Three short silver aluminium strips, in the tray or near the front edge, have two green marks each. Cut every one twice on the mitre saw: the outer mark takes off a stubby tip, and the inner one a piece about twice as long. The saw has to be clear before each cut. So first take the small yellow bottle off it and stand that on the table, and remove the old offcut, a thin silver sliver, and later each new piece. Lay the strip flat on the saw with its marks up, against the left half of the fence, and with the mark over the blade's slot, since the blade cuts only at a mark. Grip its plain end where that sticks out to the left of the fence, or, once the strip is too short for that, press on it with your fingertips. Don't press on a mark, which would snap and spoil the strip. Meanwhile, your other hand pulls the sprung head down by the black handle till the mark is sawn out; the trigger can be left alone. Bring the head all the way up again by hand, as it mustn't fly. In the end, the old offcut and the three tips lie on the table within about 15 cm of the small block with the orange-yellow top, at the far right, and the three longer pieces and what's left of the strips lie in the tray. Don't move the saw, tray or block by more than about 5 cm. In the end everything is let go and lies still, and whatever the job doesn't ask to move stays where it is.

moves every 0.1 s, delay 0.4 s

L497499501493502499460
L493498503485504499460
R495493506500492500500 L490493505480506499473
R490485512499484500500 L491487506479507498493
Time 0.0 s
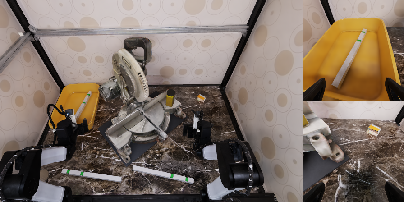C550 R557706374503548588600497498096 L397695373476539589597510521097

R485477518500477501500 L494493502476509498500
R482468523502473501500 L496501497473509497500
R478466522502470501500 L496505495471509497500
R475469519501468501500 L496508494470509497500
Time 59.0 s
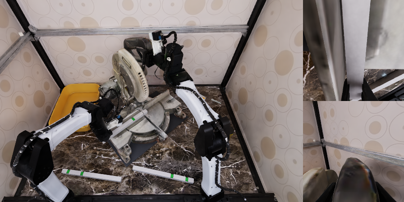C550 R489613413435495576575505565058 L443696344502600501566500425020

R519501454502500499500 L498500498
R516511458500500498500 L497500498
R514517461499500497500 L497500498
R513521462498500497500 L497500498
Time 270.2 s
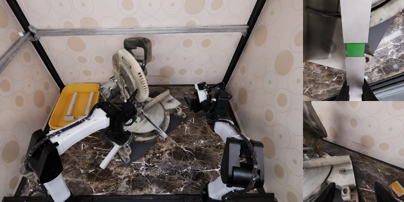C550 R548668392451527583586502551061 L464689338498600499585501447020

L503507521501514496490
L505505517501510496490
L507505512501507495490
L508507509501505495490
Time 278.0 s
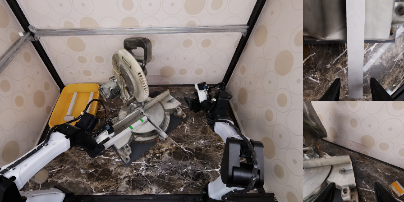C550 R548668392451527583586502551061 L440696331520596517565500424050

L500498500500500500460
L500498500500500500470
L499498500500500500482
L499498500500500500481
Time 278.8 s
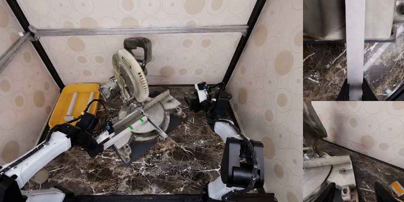C550 R548668392451527583586502551061 L440696331520597516565499424020

hold
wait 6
R492487500502500502500
R484474501504499503500
R478462501505498504500
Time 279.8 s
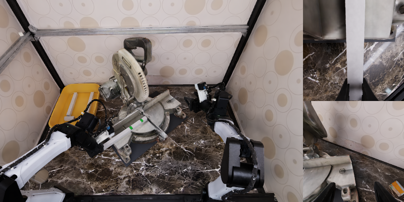C550 R548668392451527583586502551061 L439696330520597516565499424020

R481460501506498503500
R480453500507498503500
R480453499507499504500
R475451498506498505500
R480461498505499504500
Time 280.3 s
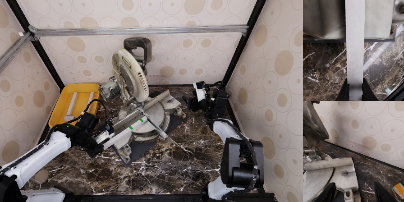C550 R544666392449526582585504552061 L439696330520597516565499424020

R481459498505499504500
R480458498505499505500
R476452498505498505500
R481459497505499504500
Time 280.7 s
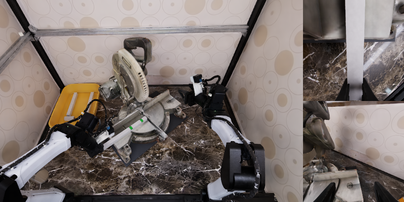C550 R538654393446519582584502555062 L439696330520597516565499424020

R482458496505499504500
R481458496504499505500
R477452496505498505500
R481459496505498505500
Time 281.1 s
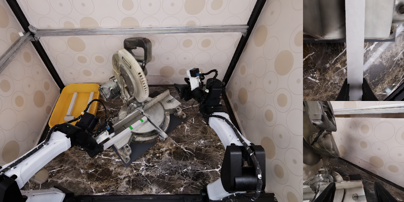C550 R531644393443513581582502557062 L439696330520597516565499424020

R482462497504499505500
R481464498503499505500
R476456498504498505500
R481466499503499504500
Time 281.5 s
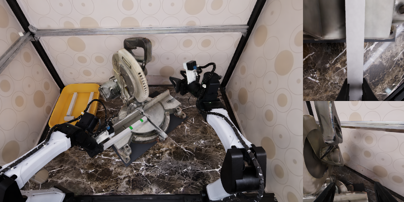C550 R525633393440507580580502560062 L439696330520597516565499424020

R482472502502499504500
R481476504500499504500
R476470505501499505500
R481475502501499504500
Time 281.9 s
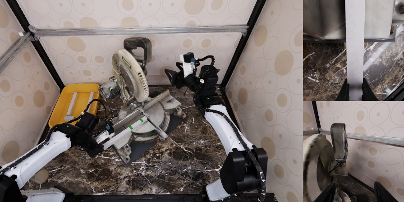C550 R519620392438499578578501562062 L440696330520597516565499424020

R480476507501499504500
R477479514500500504500
R471479519500500504500
R468488524
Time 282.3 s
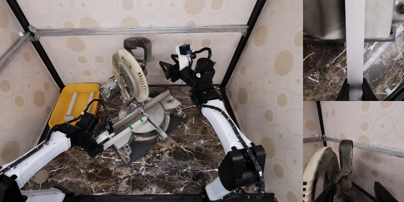C550 R513611393436494577577500564062 L440696330520597516565499424020

R469495529
R473500532498501501500
R472506534497501501500
R472507534497501501500
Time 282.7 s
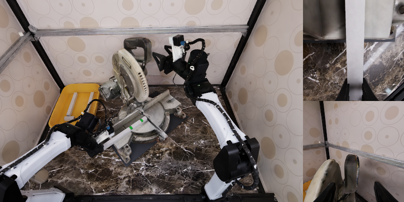C550 R505603396435489575575500566062 L440696330520597516565499424020

R476505527497501501500
R479505522497501501500 L501495503
R482505518497502501500 L502491506501500499490
R487502512 L504492513
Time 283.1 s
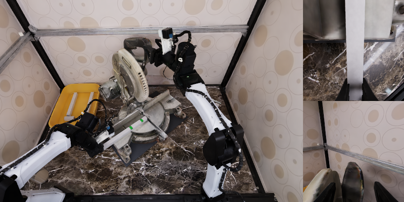C550 R496602407434488575575500566062 L440696330520597516565499424020

R491504507 L505497515
R495505503497501500500 L505503516
R496503502 L505505516
R496502502 L504503512
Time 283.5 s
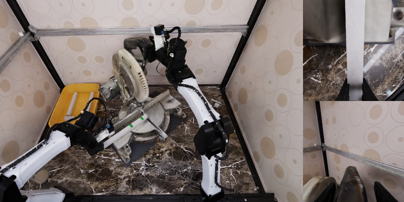C550 R490602414435488575575501566062 L440694332521596518565501424020

R496502502 L502503511
R496503501 L500504510499500500490
R497504501 L499505510
R498503501 L498507509498500501490
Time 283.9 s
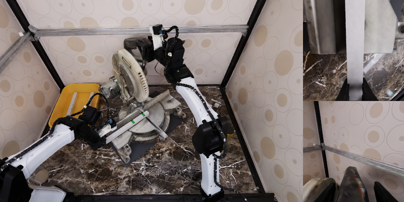C550 R489603415435489575576501565062 L442693338520596517565500424020

L497507507498499502490
R500500500500500500494 L497507506497499502490
R500498499500499500494 L496507505497498503490
R500498499501499500488 L496506504498498502490
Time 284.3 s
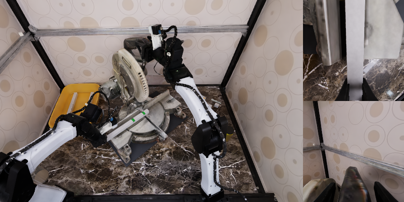C550 R488603415436489576576502565062 L442694341520597517565500424020

R500498499501499500488 L496505501498499502490
R500499499500499500488 L496504500
R500500500500500500488 L496504499
R500499500500500500488 L496504499
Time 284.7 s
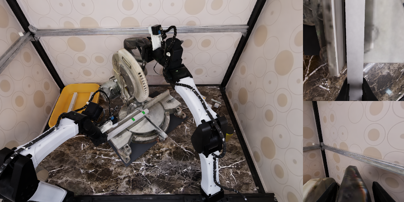C550 R488604415436490576576502565054 L442695343519597516566500424020

R501499500500500500488 L497504499
R502499501500500500488 L497504499
R501499501500500500494 L497504499
R501499500500500500494 L497504498
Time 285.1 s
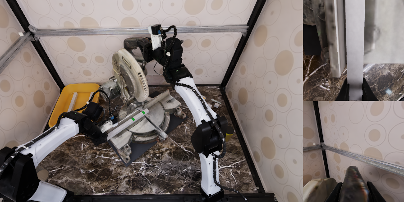C550 R488604415435490575576502565037 L442695343518597516566500425020

R501499500501500500494 L497503498
R501499500501500500504 L498503498
L498503498
L498503497
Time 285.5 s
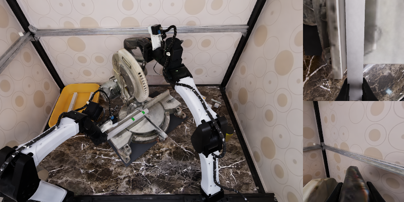C550 R487604415435490575576503565037 L442695343518597516566500425020

L498503497
L498503497
L498503497
L498503497
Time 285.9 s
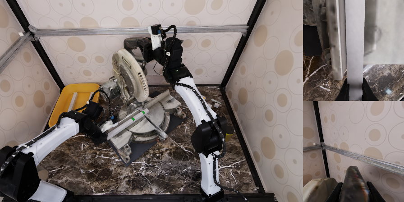C550 R487604415435490575576503565037 L442695344519597515566499425020

L498502497
L498502497
L498502497
L498502497
L498502497
L498502497
L498502497
L498502498
L498502497
L497502497
L497502497
L497502498
L497501498
L497501498
L497501497
L497501498
L497501498
L498501498
L498500498
L498500498
L498500498
L498500498
L498500498
L498500498
L498499498
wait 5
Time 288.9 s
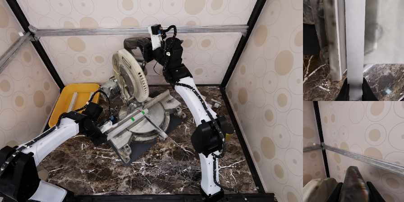C550 R487604415435490575576503565037 L441696343519597515566499425020

R510488495502502501500
R520477491504503502500
R527466486506504502500
R536456481507505503500
R537460480505505502500
R537465478504505501500
R539471476503505501500
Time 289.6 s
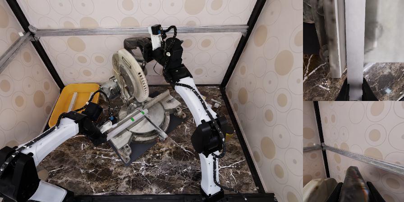C550 R487604415435489575575503566037 L441696343518597515566499425020

R540477475501505500500
R540483475499505499500
R540489476497505498500
R541497476496505498500
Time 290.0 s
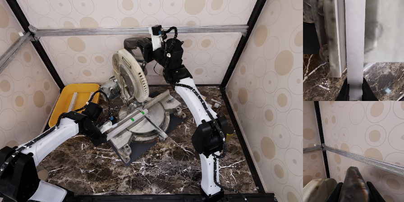C550 R488604414435488575575503566037 L441696343518597515566499425020

R541504477494504497500
R541506476494504497500
R540509476494504496500
R540511475494504496500
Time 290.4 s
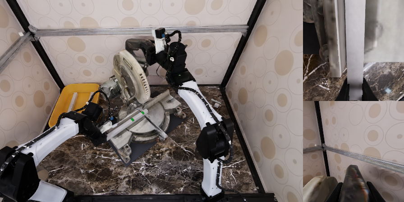C550 R491605410436487576576503565037 L441696343518597515566499425020

R540514474493503496500
R540516473493503496500
R540519473493503496500
R540522472493503496500
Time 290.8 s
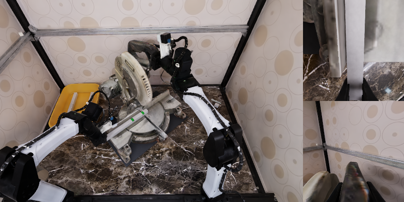C550 R496606405436487576576504565037 L441696343518597514566499425020

R540525471493503496500
R540528470492503496500
R540531470492503497500
R539535470492503497500
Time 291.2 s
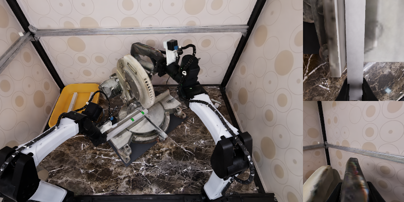C550 R502609397436487576576504565037 L441696343518597514566499425020

R539538470492503497500
R538541470491503497500
R537544471491503498500
R531537478491503498500
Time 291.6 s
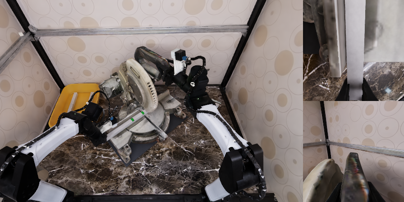C550 R509615389436487576576503565037 L441696343518597514566499425020

R529539479490503498500
R529542479490503499500
R529544479490504499500
R529548478490504499500
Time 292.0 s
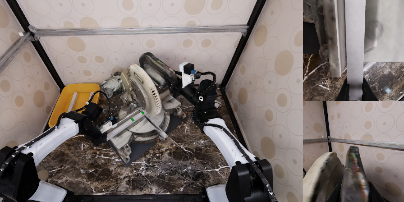C550 R516623379435487575576503566037 L441696343518597515566499425020

R527547481490503500500
R526546482489503500500
R522539487489503500500
R519536490489503500500
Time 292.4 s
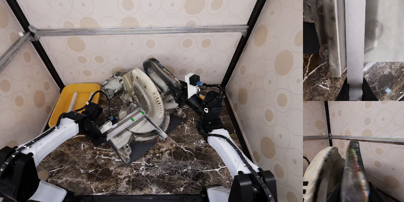C550 R522630373435488575575502566037 L441696343518597515566499425020

R518535492489504501500
R518535492489504501500
R518534492489504501500
R517532493488504500500
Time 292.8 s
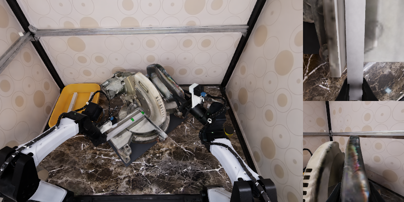C550 R526638368435488575575502566037 L441696343518597515566499425020

R516531494488504501500
R515530495489503501500
R516531494489504501500
R515530494489504501500
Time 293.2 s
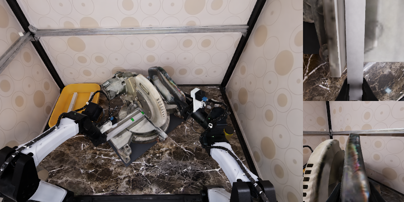C550 R527642366435488575575502566037 L441696343518597515566499425020

R515528496488504501500
R513525497488503501500
R513523498489503501500
R513523498489504501500
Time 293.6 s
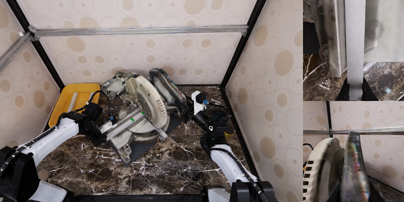C550 R528644364435488575576502566037 L441696343518597515566499425020

R513523499489504501500
R513523499489504501500
R513523498489504501500
R513523498489504501500
R514526496490504502490
R515528494491504502490
R515526494492504502490
R514521496493503502490
R513518496494503503490
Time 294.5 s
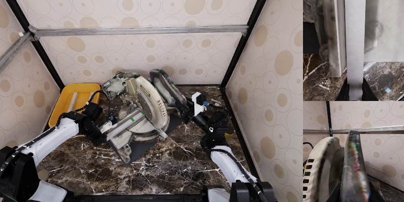C550 R529645364435488575576502565037 L441696343518597514566499425020

R513517496495503503490
R514516496496504503490
R513514496497504503490
R513516495497504503490
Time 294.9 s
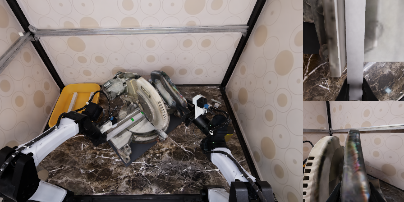C550 R530648363436487575576502565037 L441696343518597514566499425020

R513517495497503504490
R513517494497503504490
R513517494497503504490
R513517495496503503490
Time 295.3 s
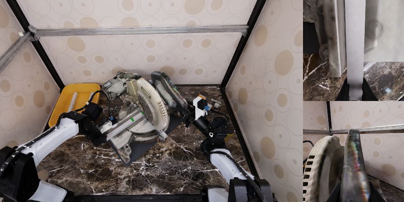C550 R530649362436485575576502565037 L441696343518597514566499425020

R513518494496503503490
R512518494496503503490
R513519494496503504490
R513519494496503504490
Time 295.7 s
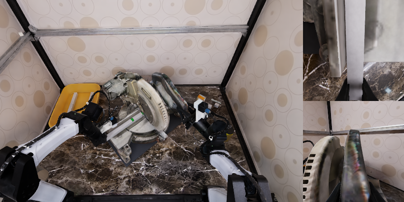C550 R531651361436482575576502565037 L441696343518597514566499425020

R513519494496503504490
R512519494496503504490
R512519494496503504490
R512518494495503504490
